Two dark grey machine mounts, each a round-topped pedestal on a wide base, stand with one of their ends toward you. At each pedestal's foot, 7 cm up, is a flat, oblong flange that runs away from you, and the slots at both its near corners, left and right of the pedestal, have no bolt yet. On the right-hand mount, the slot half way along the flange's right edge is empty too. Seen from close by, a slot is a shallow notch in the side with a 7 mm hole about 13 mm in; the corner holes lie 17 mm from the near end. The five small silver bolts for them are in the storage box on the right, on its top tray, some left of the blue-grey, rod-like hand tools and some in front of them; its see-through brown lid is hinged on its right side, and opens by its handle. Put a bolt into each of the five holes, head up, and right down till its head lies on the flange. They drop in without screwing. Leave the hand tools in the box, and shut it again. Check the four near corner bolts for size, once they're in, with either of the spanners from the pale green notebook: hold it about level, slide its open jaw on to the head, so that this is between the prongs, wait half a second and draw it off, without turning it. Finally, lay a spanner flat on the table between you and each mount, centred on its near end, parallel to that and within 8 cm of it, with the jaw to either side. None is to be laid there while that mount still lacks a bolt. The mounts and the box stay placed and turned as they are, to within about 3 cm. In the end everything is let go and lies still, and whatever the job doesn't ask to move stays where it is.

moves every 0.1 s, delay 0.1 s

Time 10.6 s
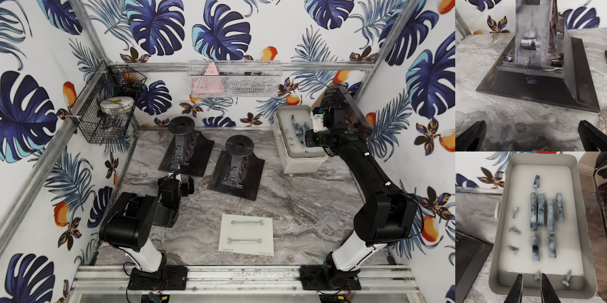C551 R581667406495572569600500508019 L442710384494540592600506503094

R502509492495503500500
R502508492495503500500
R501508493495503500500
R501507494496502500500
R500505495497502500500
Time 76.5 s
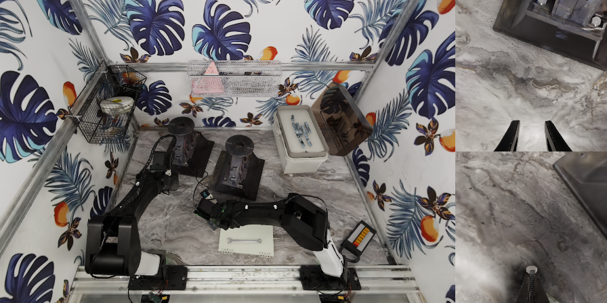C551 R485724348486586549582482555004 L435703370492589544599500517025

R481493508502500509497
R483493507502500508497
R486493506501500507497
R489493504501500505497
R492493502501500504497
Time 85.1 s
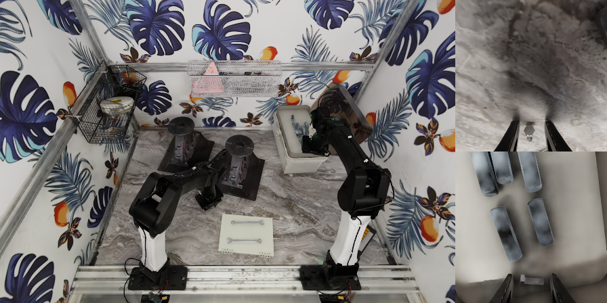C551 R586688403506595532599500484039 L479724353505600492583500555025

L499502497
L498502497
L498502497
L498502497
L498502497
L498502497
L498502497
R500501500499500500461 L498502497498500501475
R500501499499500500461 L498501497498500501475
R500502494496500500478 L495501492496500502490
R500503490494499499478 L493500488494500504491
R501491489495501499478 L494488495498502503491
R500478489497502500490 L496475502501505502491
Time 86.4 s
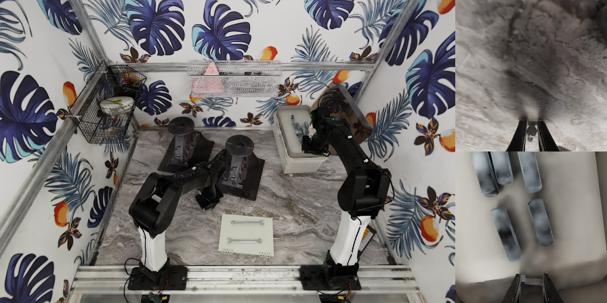C551 R586688402506595531599500483023 L479724352505599491583501555010

R496463487502506500490 L503458516514512499491
R492451488509509501490 L511441532528518494491
R484467470510512500490 L513441534537525492491
R476481451510514500490 L514448533541528492491
R474503440508515500490 L511463527541530495491
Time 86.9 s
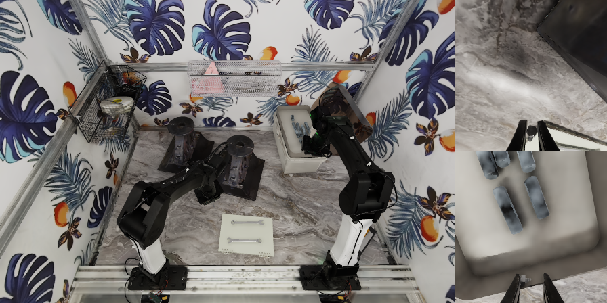C551 R582684390508596527597499474023 L481710356512598514592484537010

R476515449510515501490 L511470526542531496491
R480527461511515501490 L513466530545531494491
R481533466511514501490 L516458533548532492491
R483530476511510501490 L518453534550532491491
R484527484511507501490 L520450532550532490491
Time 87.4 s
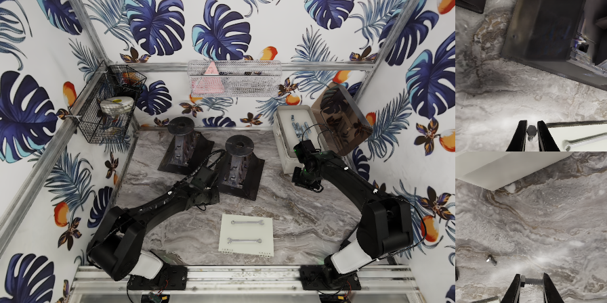C551 R573703363513597522593496463023 L482707358529585544596472492010

R490519499511506501490 L518449530550532490491
R493514508511504501490 L518446528551532489491
R496509514510503501490 L518443526552533489491
R498510514509502500490 L518439523554533489491
R498509513507501499490 L515440523553531489491
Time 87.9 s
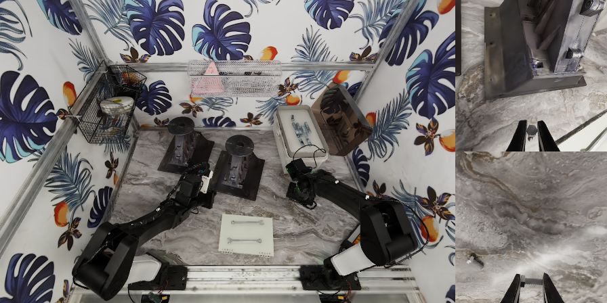C551 R571714358513596525591498459023 L483703363555557561582475449010

R498509512506501499490 L512444522551528491491
R498506513506500499490 L510457523543522493491
R498505512506500499490 L510464522537518495491
R498505511506500499490 L515471520529513496491
R499506511505500499490 L517477518523510497491
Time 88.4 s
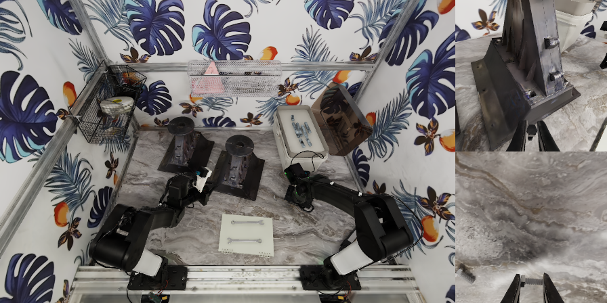C551 R571720358513596525591498458023 L485701370573533560566488426010

R499506509504500499490 L517477516518507497491
R500506508504500499490 L516476517516505497491
R500501508504500499490 L514472514515504497491
R499497509504500499490 L510472511514503498491
R499495509504500499490 L507473510513502498491
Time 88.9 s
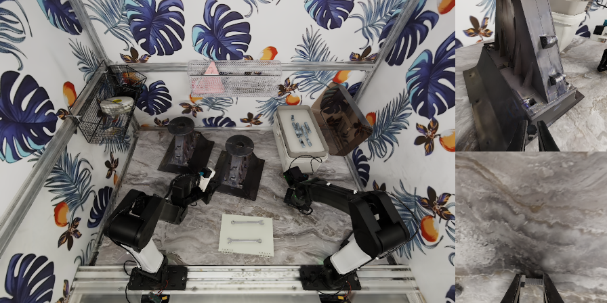C551 R571724358513596525591498458023 L488703372575530559563491423010

R499495509504500499490 L506474510513502498491
R499495509504500499490 L506474510513502498491
R499495509504500499490 L506474509512502498491
R499495508504500499490 L505478508510502498491
R499496506 L503485504507501499491
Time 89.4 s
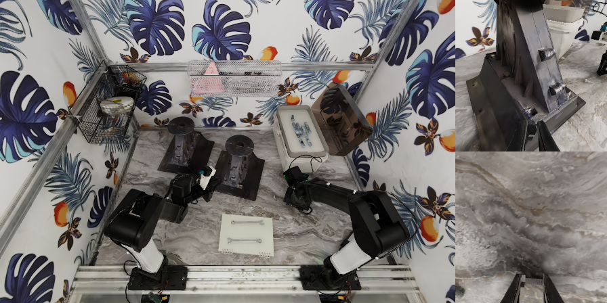C551 R571724359514595527591498458023 L489698375576524560562496422010

R499496504 L502492501504501499491
R500497503 L501497500
R500497502
R499497502
R499497502
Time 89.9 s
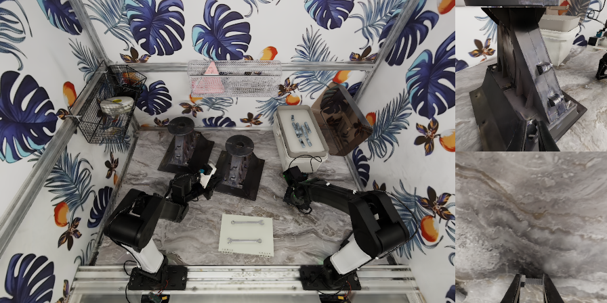C551 R571724360515595528591498458023 L490696375577521560562499421010

R499497502
R499497502
R499498502
hold
hold
hold
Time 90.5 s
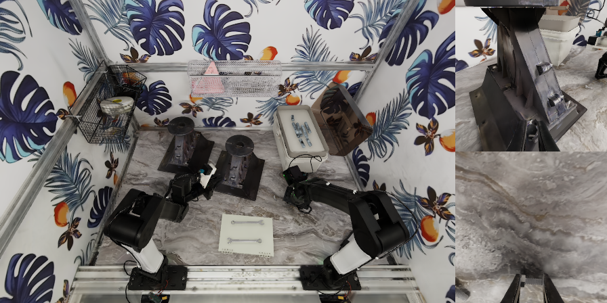C551 R571723360515595528591499458023 L490696375577521560562499421010

hold
L504501503
L509501506501499500491
L514501508
L514501508
L509500508
L505500507
L501502506500497499491
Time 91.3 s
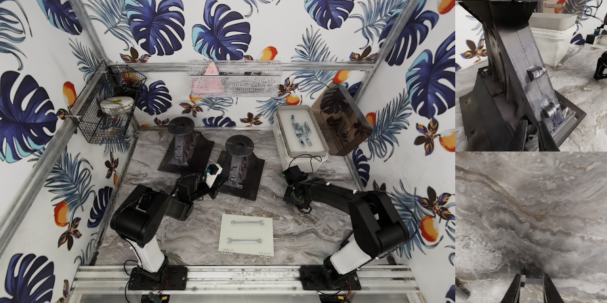C551 R571723360515595528591499458023 L496697376578521559560500420010

L499502505
L498502505
L498502505500498499491
L498501505
L498498504
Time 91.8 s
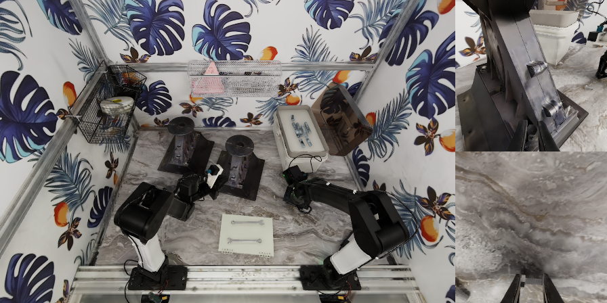C551 R571723360515595528591499458023 L496700376578522559560499420010

L498496504
L498497504
L498497504
L498497504
L498498503
L498500502
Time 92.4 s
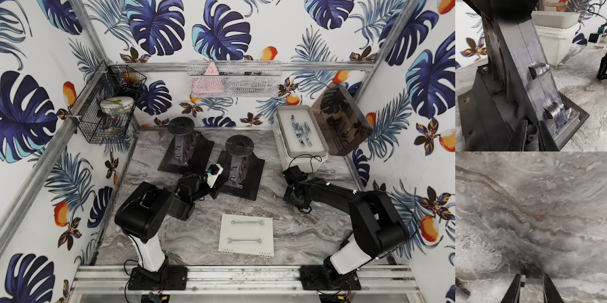C551 R571723360515595528591499458023 L496699377578521559561499421010

hold
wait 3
L499502500499499501491
L499503500
L499503500498499501491
L498502500
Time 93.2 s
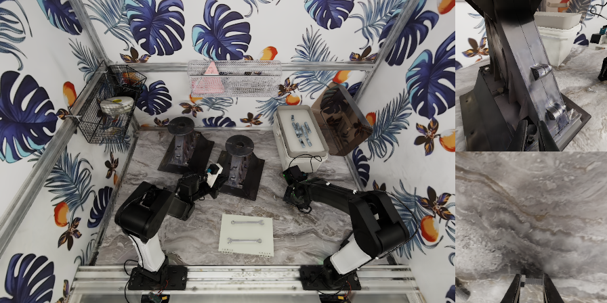C551 R571723360515595528591499458023 L496699378577521560562499421010

L499502499
L499502499
hold
hold
hold
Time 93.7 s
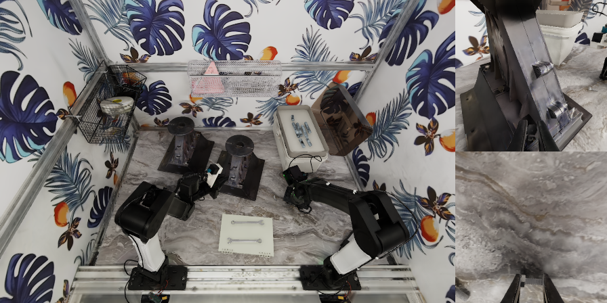C551 R571723360515595528591499458023 L496700378577522560562499422010

hold
hold
hold
hold
L500500500
L500502500
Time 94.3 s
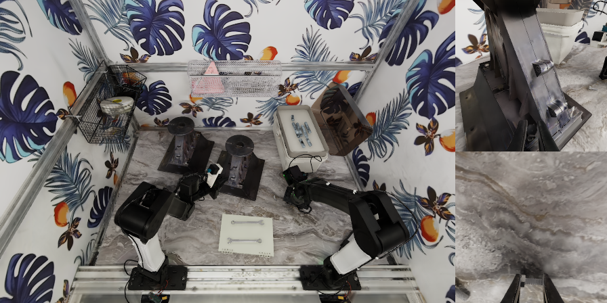C551 R571723360515595528591499458023 L496700377577523560562498422010

L500503500500499501491
L500505501
L500507500499500501491
L500507500
L500507500
L500507500
L500507501
L500507500
L500507500
L500507500
L500507500
L500505500
hold
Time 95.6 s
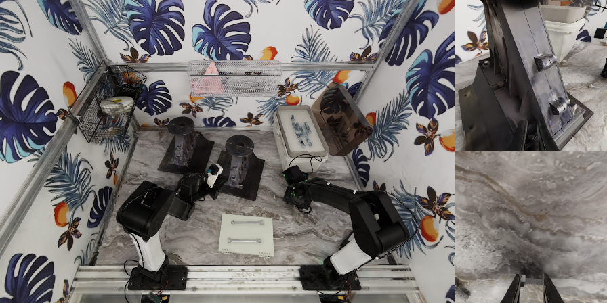C551 R571723360515595528591499458023 L496702378576524560562498422010

hold
hold
R500499499499500500514 L500499499500500500514
R501499499499500500514 L500499499500500500509
R503500494497500499513 L501502497498501501507
R505501488495500498500 L502506494497503501500
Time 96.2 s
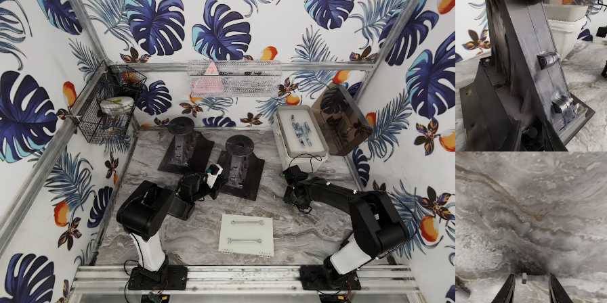C551 R571723360514595528591498458036 L495703378576525560563497422019

R503486497498496497500 L494503484497504504500
R500470508503492498500 L486499475497506506500
R515453521512489498500 L485498457496512512500
R533446527519487496500 L489495446496517517500
R554450525523487494493 L508508437492525523500
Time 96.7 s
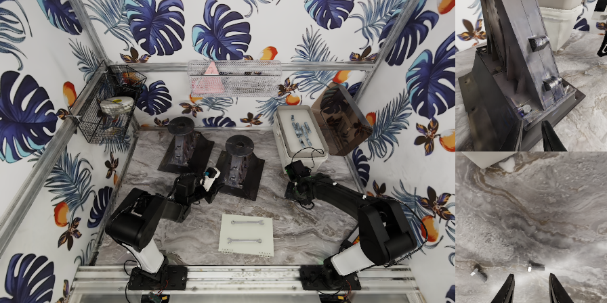C551 R573710364512592538593502464036 L491701370576534555558501419019

R562456526525486492493 L522527431487530528500
R563463525525484491491 L533538431483533531504
R561462528527483490495 L536535434484534531500
R561458531529482489493 L529525446488529526500
R560454532531482489495 L524523455491524523500
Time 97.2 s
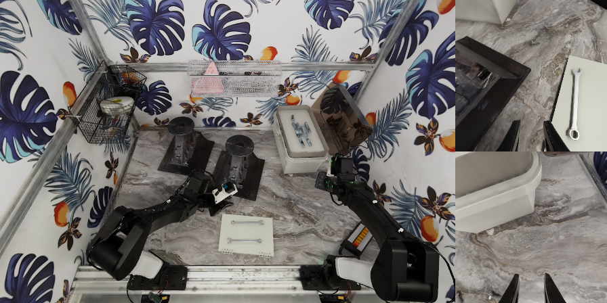C551 R602692372515574566595506471024 L505706348576563518521503402022

R560452532532482488493 L514521465493518518500
R559451531533483488495 L511516473495513514500
R560455531531487491494 L507510482496509510500
R563456532530490494500 L507505487498507507500
R550463539526492501500 L505502492499505504500
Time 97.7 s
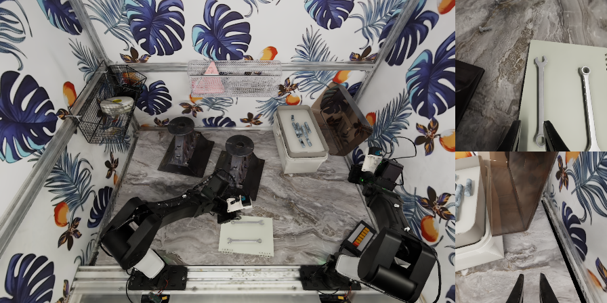C551 R631679380515548587597509478014 L510711339566576501503499400022

R538470545524493506500 L502501495499503502500
R520481543518493509500 L501500496
R510490537514494510500 L502499498
R506493526511496508500 L502499498
R505494520509497506500 L503498498
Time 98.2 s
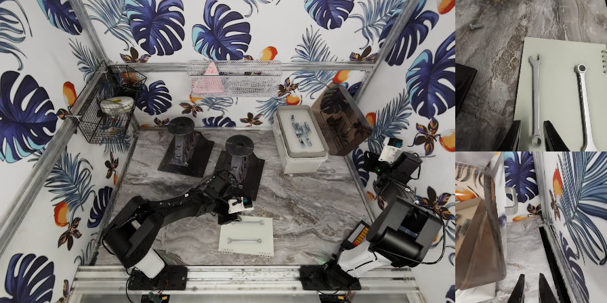C551 R642674393508533594596523484014 L510712338564577499501498400022

R503495514507498503500 L502499498
R502495510505498501500 L502499498
R501496507504498499500
R501497506504498499500
R501499506503498499500
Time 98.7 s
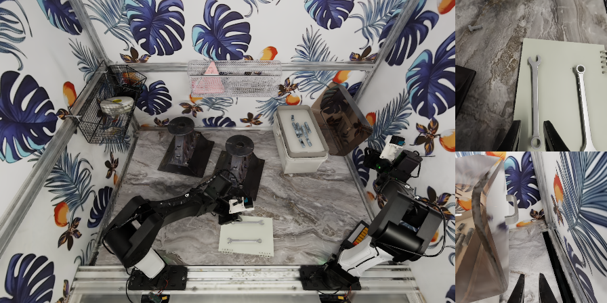C551 R642673395506530595595527485014 L511711337564577499500498400022

R501499506503498499500
R501500505502499499500
R501499503
R501498502
R500498501
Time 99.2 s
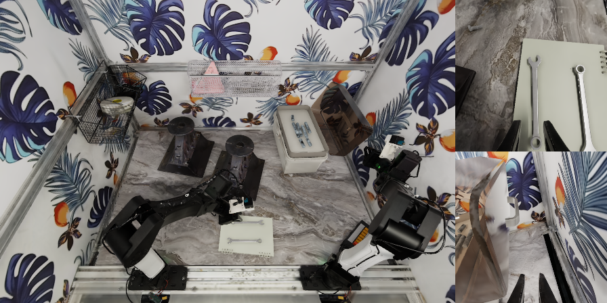C551 R643673397505528596596526487014 L511711337564577499500498400022

hold
hold
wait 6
R500500508500500502500
R499499518501500504500
R494495523504498511500
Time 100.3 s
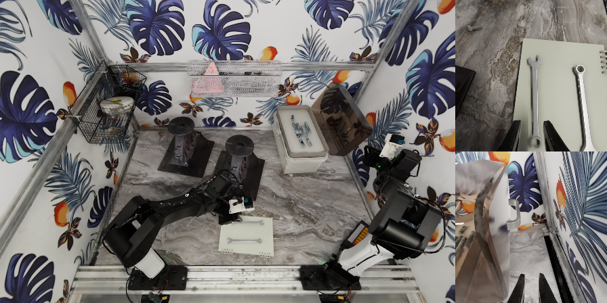C551 R642672399504527596596527489014 L511711337564577499500498400022

R490491523506498516500
R485486514508497523500
R481481509510495528500
R477484504508494532500
R472489503506492535500
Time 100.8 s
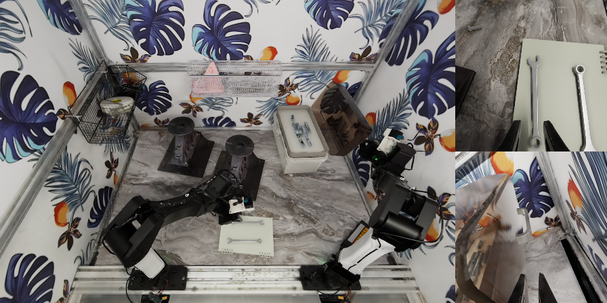C551 R638669406496519598583556493014 L511711337564577499500498400022

R468491504503490536506
R464494505500488538506
R464494507497487538513
R465492509495487537510
R468492510494487534513
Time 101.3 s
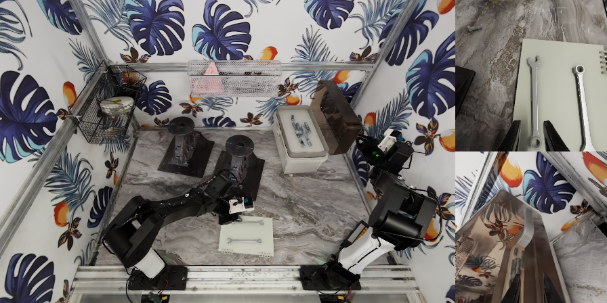C551 R630666408481514597555584499028 L511711337564577499500498400022

R471494508493487531508
R476501508491488524515
R480506510491488518511
R486505513492488510516 L502498503502499499500
R489504514494488505510 L504496506503499498500
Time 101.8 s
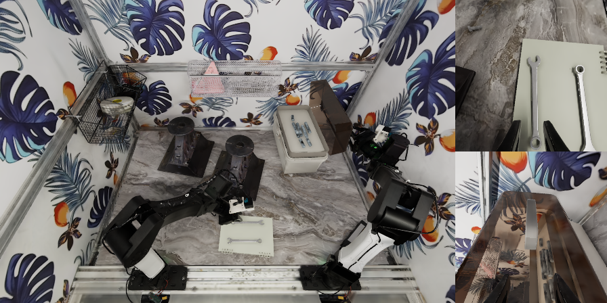C551 R622663413465512593530595499050 L511711337564577499500498400022

R493502515495490502511 L505504503503500498500
R495503515496492500506 L505514499
R495505516497494499505 L502522496500500500500
R494508515497496499500 L498528494
R494510515498497499500 L496524497
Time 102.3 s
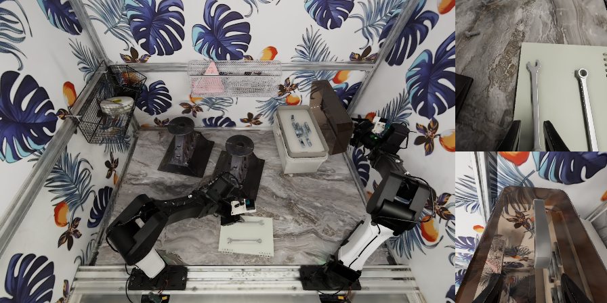C551 R622660421458514590529596499062 L513715337565576498498500400022

R494509515498498499500 L497518499
R496508515 L497514499500498501500
R498507514 L496514498
R499507509 L495512497498498502500
R500507505 L494510498498498502500
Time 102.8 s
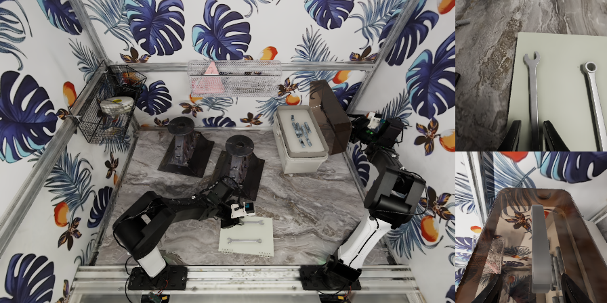C551 R620661426455514588529596500062 L513720336565576498498500400022

R501508502 L495507498499498502500
R501507501 L495506498
R501507501 L495506499
R501507501 L495506498
R501507501 L495505498
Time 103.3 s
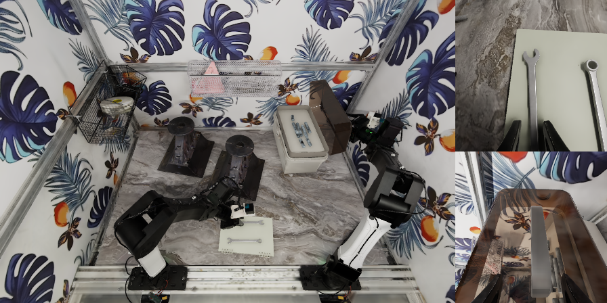C551 R620661426456514589529596499062 L512721336565576498498499400022

R500505501 L496504500
R500503501 L498502501
L497502501
L497502500
L497502500
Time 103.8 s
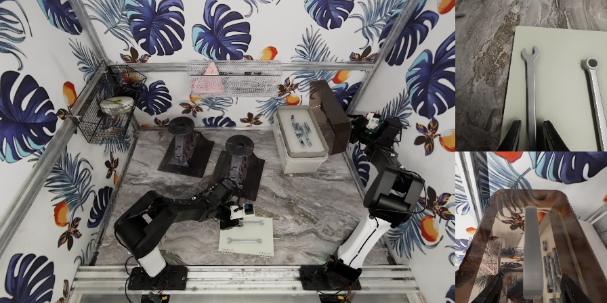C551 R620663427456516589530595498062 L512721336565576498499499400022

L497502500
L497502500
L498502500
L498502499
L498501499
L498501499
R499499500501499500460 L498501499499499501478
R500500500501499500460 L498501499499499501478
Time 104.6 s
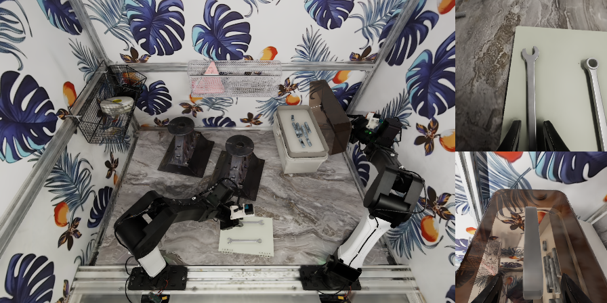C551 R620663427456516589530595498045 L512721337565576500500500400009

R499500500501499500469 L494504493496500503492
R500499499500499500490 L490507488493501505493
R501502499500500498494 L491493488493501505493
R502506499499500496495 L491479488493501505493
R498505499499501489495 L484460498496498501493
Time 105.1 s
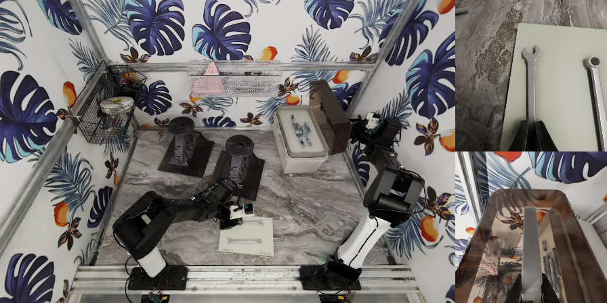C551 R620663427456516588530595497018 L510720335562579498501496400008

R494505499499501483505 L479444511501494496493
R486501498500501476500 L463448525503488492493
R480499497501502472500 L449459533504483490493
R480500497501502471500 L438475532502481491493
R484502498501503471500 L434485526500481491493
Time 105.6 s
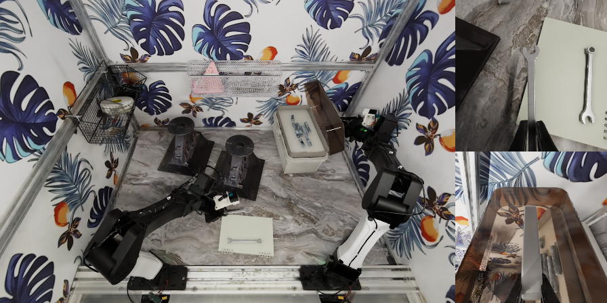C551 R613661427458524587549587500018 L490708343561579512525495403008

R484503498501504472500 L436484526501482491493
R484504498501504472500 L438480530503482490493
R485504497501505472500 L439479532505482490493
R485505497501505473500 L438478534506481491493
R487506497501506473500 L437477537507481491493
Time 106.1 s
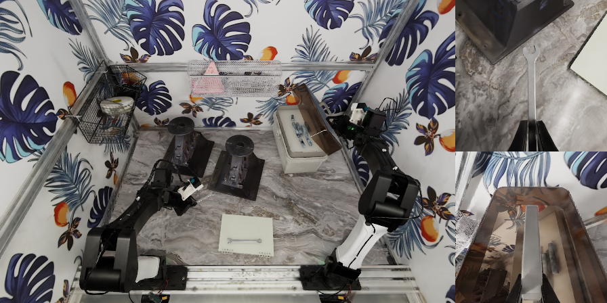C551 R604661427465534587573568503018 L458708353555578531560489421008

R489506497501506473500 L435475542507480492493
R488507497501506474500 L432476544508480493493
R487507496501506474500 L431477544508480494493
R490507497502506475500 L436478544509482495493
R493506497502506476500 L441478544510484496493
